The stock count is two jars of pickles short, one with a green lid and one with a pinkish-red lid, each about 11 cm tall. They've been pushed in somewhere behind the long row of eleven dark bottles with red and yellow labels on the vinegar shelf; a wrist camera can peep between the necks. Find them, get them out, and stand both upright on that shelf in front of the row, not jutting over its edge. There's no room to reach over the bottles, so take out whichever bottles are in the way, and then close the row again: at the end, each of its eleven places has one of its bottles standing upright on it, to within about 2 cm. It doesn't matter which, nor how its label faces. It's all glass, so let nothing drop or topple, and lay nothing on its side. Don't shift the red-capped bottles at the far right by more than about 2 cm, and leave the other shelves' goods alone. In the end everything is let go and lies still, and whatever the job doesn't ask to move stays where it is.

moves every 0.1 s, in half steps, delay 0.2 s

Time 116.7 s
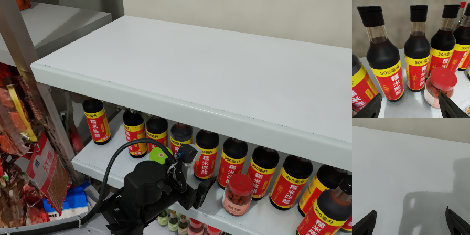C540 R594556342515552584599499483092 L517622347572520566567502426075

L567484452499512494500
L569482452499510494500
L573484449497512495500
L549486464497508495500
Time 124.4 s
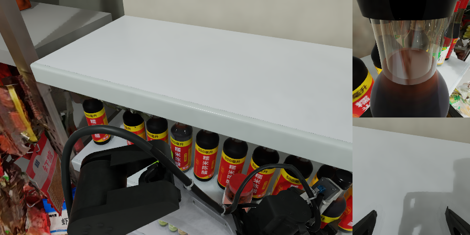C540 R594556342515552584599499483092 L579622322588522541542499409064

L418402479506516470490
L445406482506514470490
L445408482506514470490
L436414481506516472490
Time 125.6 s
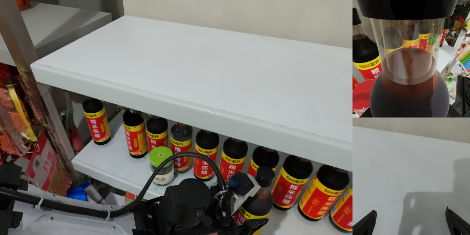C540 R594556342515552584599499483092 L541619321592522533535499406064

L428430510513506477490
L449428503513508475490
L455428502515508476490
L450432505516508478490
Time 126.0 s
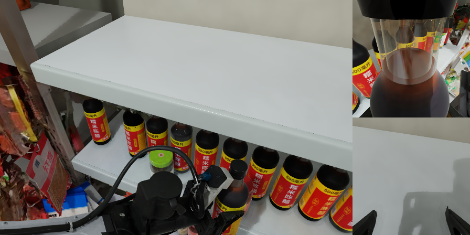C540 R594556342515552584599499483092 L530619325590522537538499407064

L435438512518502480490
L457436501518506480490
L461436498520506481490
L455442500519506485490
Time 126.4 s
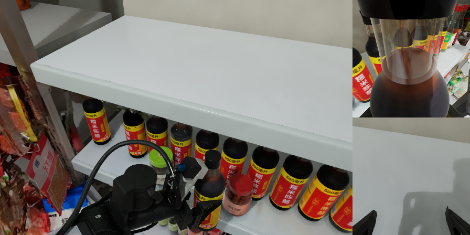C540 R594556342515552584599499483092 L519618331588521543545498411064

L439446509520500487490
L463442498524506487490
L466442493524506489490
L459450493523504491490
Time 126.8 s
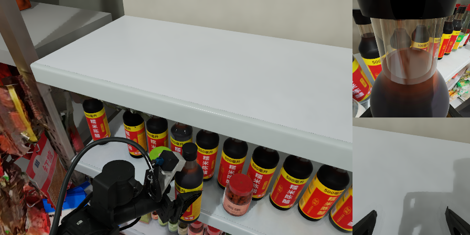C540 R594556342515552584599499483092 L507618337582522552554498416064

L443454502521498493490
L468446495525504492490
L474446492525508494490
L468448493523506495490
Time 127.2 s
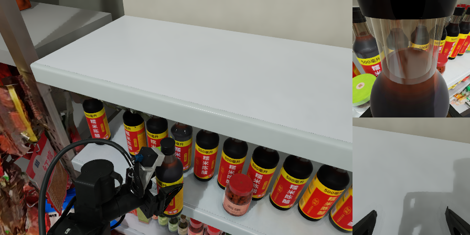C540 R594556342515552584599499483092 L496619341575522562564497423064

L453450500522500497490
L452446506525498501490
L457440509527502500490
L458434515527502502490
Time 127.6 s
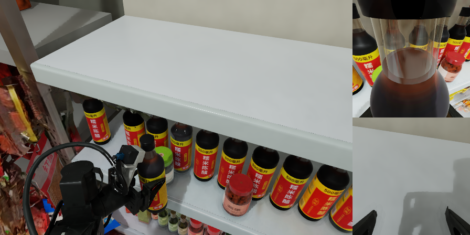C540 R594556342515552584599499483092 L484621345566522571574496432064

L463428527529504504490
L467424536532508505490
L467422544530508506490
L482428531526510505490
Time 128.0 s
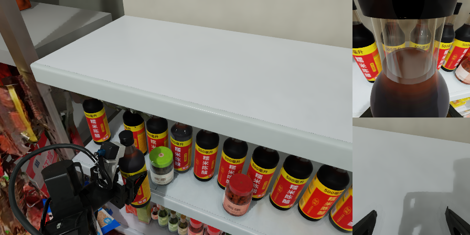C540 R594556342515552584599499483092 L472622351556523579582495443064

L485430532526510505490
L480428539526508507490
L470430552524504507490
L467432554522502505490
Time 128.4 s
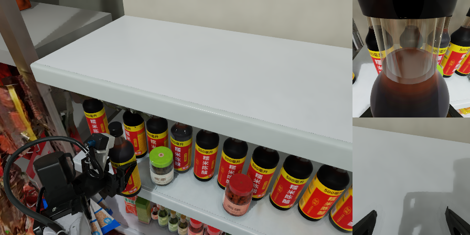C540 R594556342515552584599499483092 L465622359552522583585497448064

L462430562522500505490
L460430568522500505490
L457428573522498505490
L469430556521502503490
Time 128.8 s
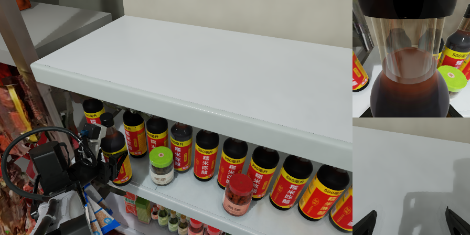C540 R594556342515552584599499483092 L457622368547522586588499453064

L479428562521504503490
L485426573524506505490
L485422587524504505490
L496422566524506505490
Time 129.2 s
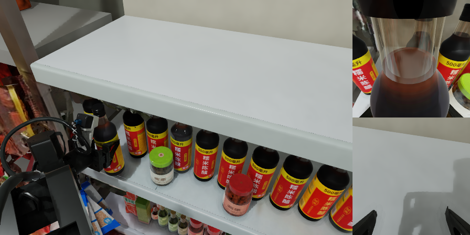C540 R594556342515552584599499483092 L449622377541522588591498458064

L511424567523508503490
L519424578523510503490
L522424583524510505490
L524428581526510505490
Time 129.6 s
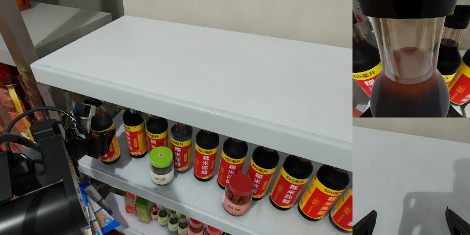C540 R594556342515552584599499483092 L446622388538522590592499462064

L529432577526510505490
L536438570525510503490
L538440561525510503490
L529458541519508502490
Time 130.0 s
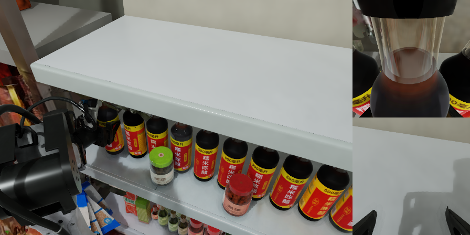C540 R594556342515552584599499483092 L447624399538522590592499462064

L520470526515506501490
L516472517514506499490
L515482511510506498490
L518492506505506497490
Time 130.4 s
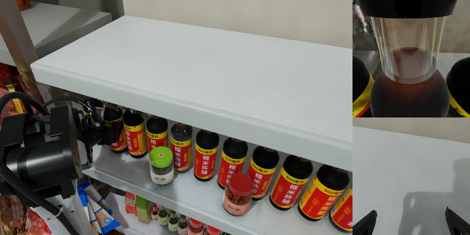C540 R594556342515552584599499483092 L449627404537522590593499462064

L517500504502506498490
L517508502499506496490
L517512502497504497490
L518514500497504497490
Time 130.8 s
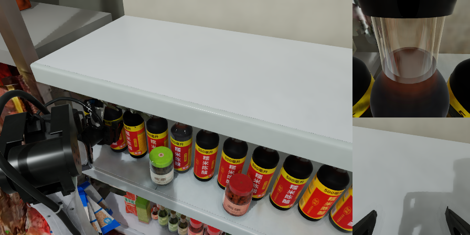C540 R594556342515552584599499483092 L449627404537521591593500462064

L518514500497504497514
L518514500497506495512
L518514500497506495510
L520504498499506496500
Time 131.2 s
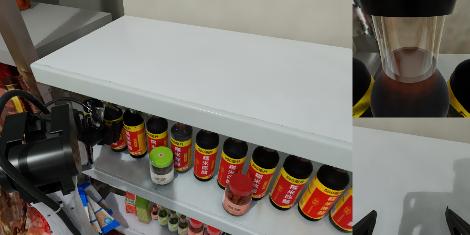C540 R594556342515552584599499483092 L448628405537521591593500463070

L520500498499506496500
L520500498499506496500
L516488497501506496500
L513478495501508496500
L513480495501508496500
L516472497505508497500
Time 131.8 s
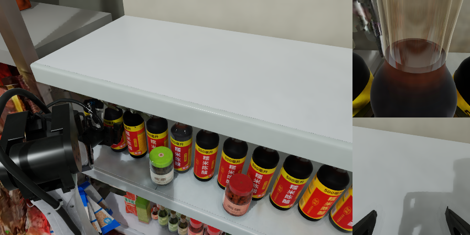C540 R594556342515552584599499483092 L448630405537523590593499463075

L518468498507508496500
L518470498507508496500
L518472498507508496500
L518472498507508496500
L518472498508508498500
L518472498508510498500
L518472498508510498500
L518472498508508498500
L516472498508508498500
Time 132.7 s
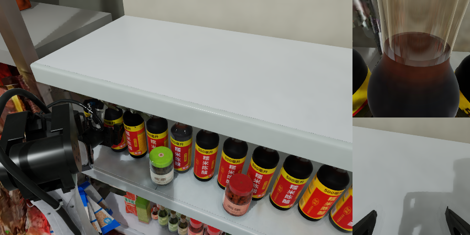C540 R594556342515552584599499483092 L449630404537524590593497463075

L516472498506508499500
L516472498506508499500
L516470498508508498500
L516470498508508498500
L516470498508508498500
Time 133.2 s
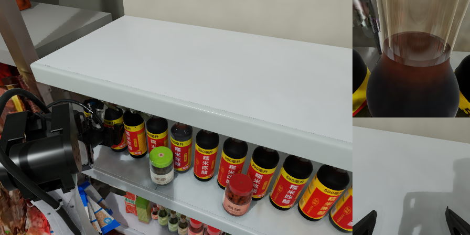C540 R594556342515552584599499483092 L449631404537524590593497463075

L516470498508508498500
L516470498508508498500
L518470498508508498500
L516470498508508498500
L514474497506508499500
L514478497506508499500
L516478498505508497500
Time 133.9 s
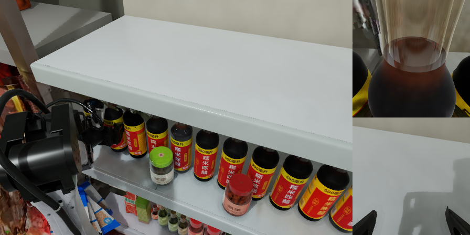C540 R594556342515552584599499483092 L449630404537524590593497462075

L516480498505508497500
L516480498505508497500
L506478489506508499500
L495476479506508501500
L491474467506508501500
L491478459504506499500
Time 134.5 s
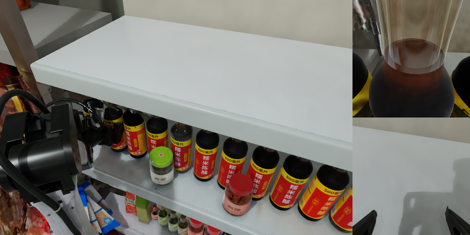C540 R594556342515552584599499483092 L448629404538523590592497462075

L495488452502506500500
L494496446
L491498439
L492498436498506498500
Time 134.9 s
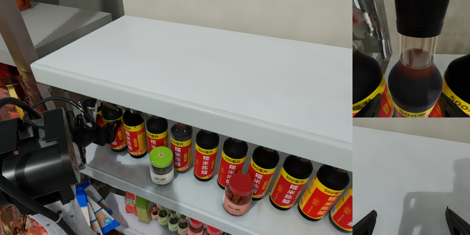C540 R594556342515552584599499483092 L445624400538520590592499461075

L500500447500508498500
L506502452500510500500
L509508455498510498500
L507506457500508498500
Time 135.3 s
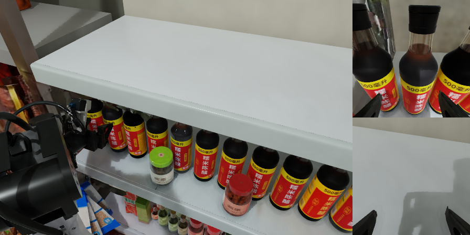C540 R594556342515552584599499483092 L441622393537520591593499463075

L508504463502508498500
L511508465500508498500
L511510467497508497500
L511510467498508498500
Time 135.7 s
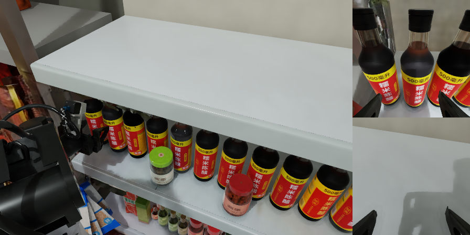C540 R594556342515552584599499483092 L439621389537520591592499462075

L511508467498508498500
L512510471500506498500
L516510478500506498500
L517512482499506496500
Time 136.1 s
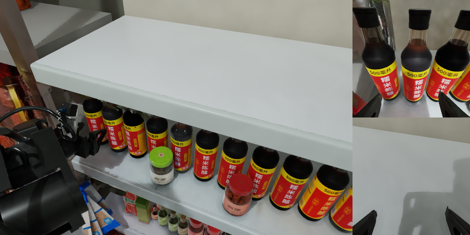C540 R594556342515552584599499483092 L438620386538521590592499462075

L515510484500506498500
L515512484499506496500
L515512484500506498500
L515512486499506496500
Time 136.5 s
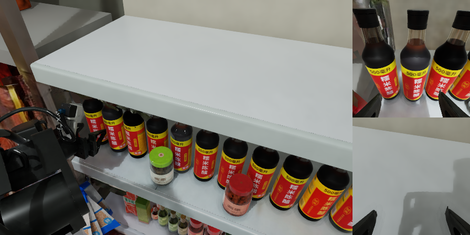C540 R594556342515552584599499483092 L438620385538521590592499461075

L515512486
L515512486
L515514486
L513514487
L512510489
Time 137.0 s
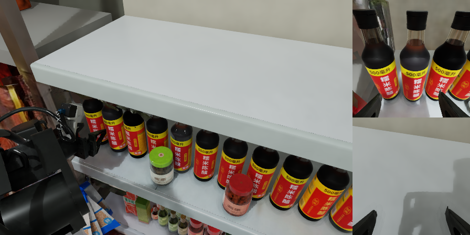C540 R594556342515552584599499483092 L438620385539520590592499460075

L510508490
L508508490
L508508492
L508506492
L508506492
L508506492
L508506492
L508506492
L507504492
L505502495
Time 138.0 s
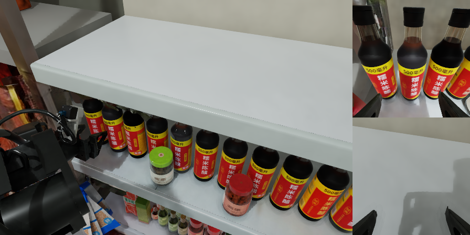C540 R594556342515552584599499483092 L439621384540520589591498459075

hold
hold
hold
hold
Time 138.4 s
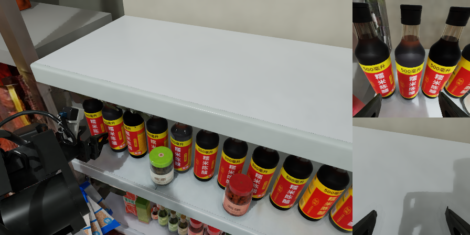C540 R594556342515552584599499483092 L440622383541520589591497459075

hold
hold
hold
hold
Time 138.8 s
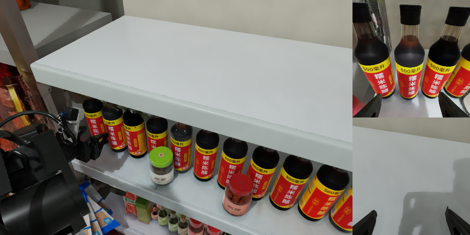C540 R594556342515552584599499483092 L440622383541520589591497459075

hold
hold
hold
hold
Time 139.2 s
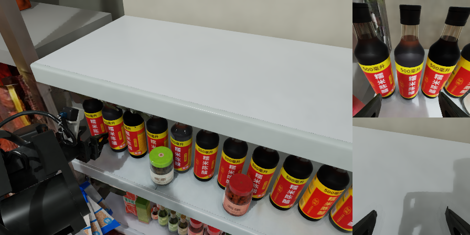C540 R594556342515552584599499483092 L440622383541520589591497459075

hold
hold
hold
hold
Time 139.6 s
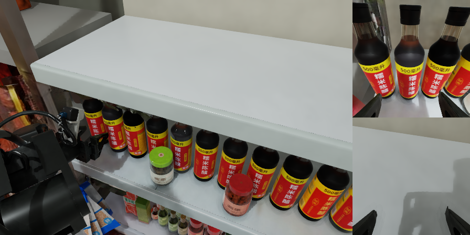C540 R594556342515552584599499483092 L440622383541520589591497459075

done
